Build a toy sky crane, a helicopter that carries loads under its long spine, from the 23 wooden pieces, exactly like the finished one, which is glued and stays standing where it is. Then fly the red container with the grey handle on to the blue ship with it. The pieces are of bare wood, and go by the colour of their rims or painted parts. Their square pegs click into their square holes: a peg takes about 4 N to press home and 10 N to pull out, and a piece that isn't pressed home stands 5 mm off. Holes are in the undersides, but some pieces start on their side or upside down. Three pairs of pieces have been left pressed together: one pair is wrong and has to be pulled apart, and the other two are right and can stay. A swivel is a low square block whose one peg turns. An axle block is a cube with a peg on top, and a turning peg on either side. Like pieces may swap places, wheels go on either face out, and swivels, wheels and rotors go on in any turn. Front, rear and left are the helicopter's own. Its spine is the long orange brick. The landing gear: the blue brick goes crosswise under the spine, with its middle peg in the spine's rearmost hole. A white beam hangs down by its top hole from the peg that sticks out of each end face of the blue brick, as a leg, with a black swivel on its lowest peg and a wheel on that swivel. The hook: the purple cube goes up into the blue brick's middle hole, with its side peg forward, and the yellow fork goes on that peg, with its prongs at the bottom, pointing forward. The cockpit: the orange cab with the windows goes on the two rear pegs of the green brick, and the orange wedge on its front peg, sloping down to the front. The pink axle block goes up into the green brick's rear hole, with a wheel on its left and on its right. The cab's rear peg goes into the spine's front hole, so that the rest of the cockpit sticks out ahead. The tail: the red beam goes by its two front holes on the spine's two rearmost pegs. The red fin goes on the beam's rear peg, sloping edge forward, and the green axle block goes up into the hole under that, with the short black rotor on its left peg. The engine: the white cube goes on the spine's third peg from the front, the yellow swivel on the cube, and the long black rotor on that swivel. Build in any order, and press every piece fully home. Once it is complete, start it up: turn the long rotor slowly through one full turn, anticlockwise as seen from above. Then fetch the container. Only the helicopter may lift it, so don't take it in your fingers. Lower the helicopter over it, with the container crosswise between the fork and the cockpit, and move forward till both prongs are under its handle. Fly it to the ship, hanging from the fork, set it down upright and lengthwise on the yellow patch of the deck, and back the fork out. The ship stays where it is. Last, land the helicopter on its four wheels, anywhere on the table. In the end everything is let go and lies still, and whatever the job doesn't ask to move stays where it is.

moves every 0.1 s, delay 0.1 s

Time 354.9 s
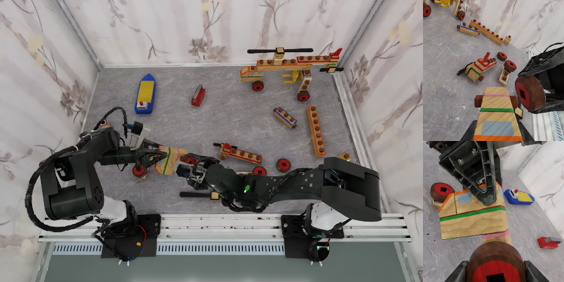C563 R475684325429533562540446574051 L458683334597520516524453415031

hold
hold
hold
hold
hold
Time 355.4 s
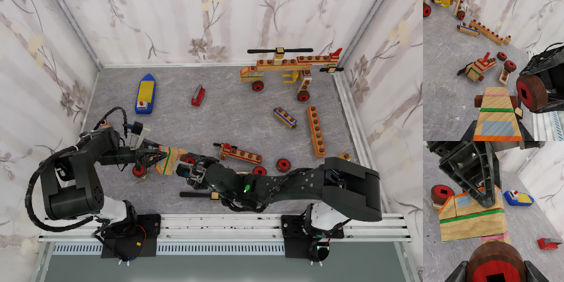C563 R475683325429532562540446574051 L458683334597520516524453415031

hold
R499503501
R498505503
R496506503
R496508504
R495510503499501499490
R495512504
R496512503
R497511502
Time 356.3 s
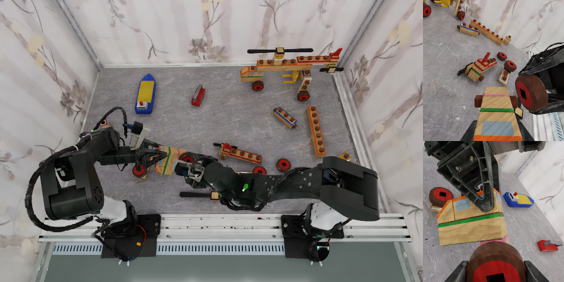C563 R474683326429532562540446574051 L458683334597520516524453415031

R498510502
R498509502
R498509502
R498509502
R499509501
R500505501
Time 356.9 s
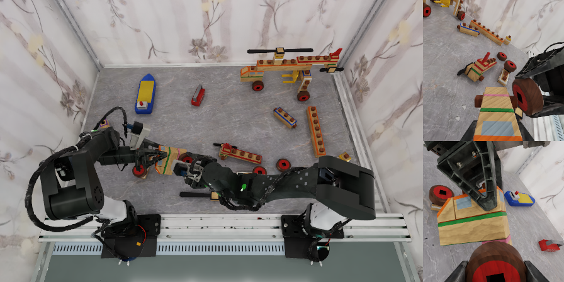C563 R473685326429533562540446574051 L458683334597520516524453415031

hold
hold
hold
R501502500
R501502500
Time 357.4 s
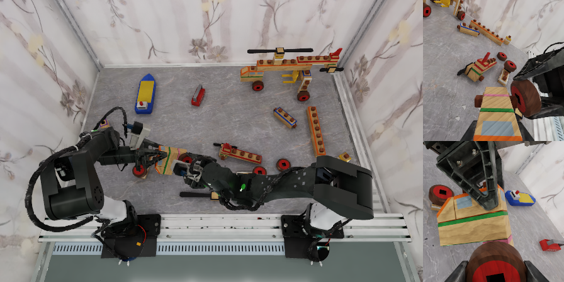C563 R473685327429533562540446574051 L458683334597520516524453415031

R501502500
R501502500
R501502500
R501502500
hold
R499501500
R498500500
R496500500
R495499500
R494498500
R494498499
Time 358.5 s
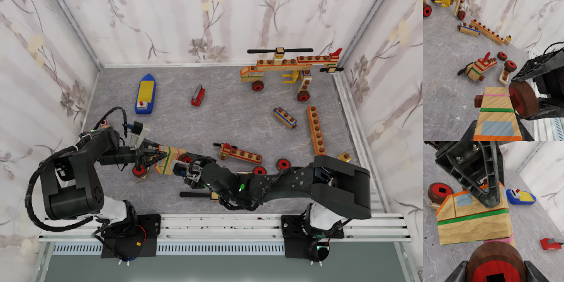C563 R473686327430534563540446574051 L458684334597520516524453415031

R494499499
R493500500
R494500500
R494500501
R496500500 L502499499
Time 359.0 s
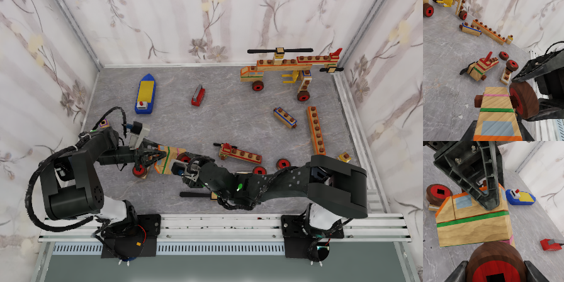C563 R471686328430533563541446574051 L458684335596521517525454415031

R496500500 L502499499
R497500500 L502499499
R497500499 L502499499
R497500499 L502499499
R497500499 L502499499
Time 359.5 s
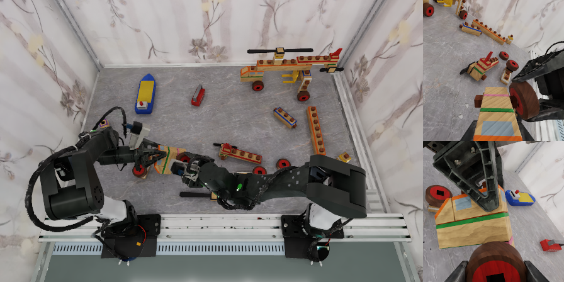C563 R471686328430533564542446573051 L458684335596521517525453415031

R497501499 L501499499
R498501499 L501499499
R498500499 L502498498
R498500499 L501498498
L501498498
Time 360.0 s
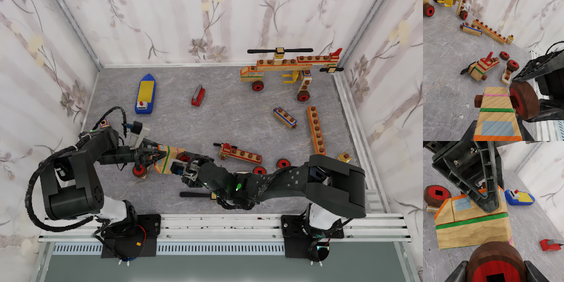C563 R471686328431533564542446573051 L458684335596521517526454415031

L501498498
L501499498
L501499498
L501499498
L501499498
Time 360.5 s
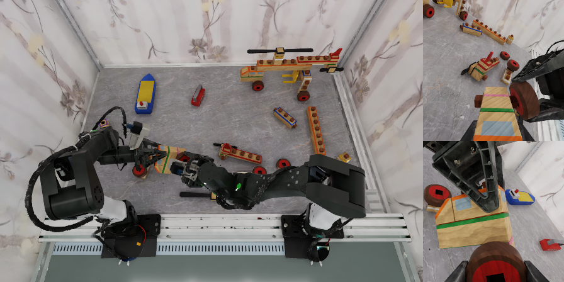C563 R471686328431533564542446573051 L458684335596521517525455415031

R499500500502502500490 L501498498
R499500501503505499490 L501498498
R499500502505509497490 L501498498
R500500502506513496490 L500499498
R501500503507516494490 L501499498
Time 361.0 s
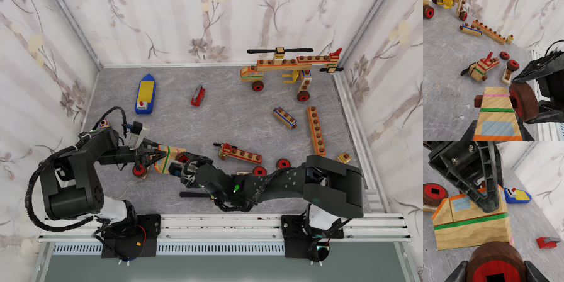C563 R470687328436533570545442568051 L457684335596521517525456414031

R502500504508517494490 L501499498497500499490
R503500504508518494490 L501499498497500499490
R503500505508519494490 L501499498497500499490
R506504509505515495490 L503497495495500498490
R509507513503510495490 L505496492493500497490
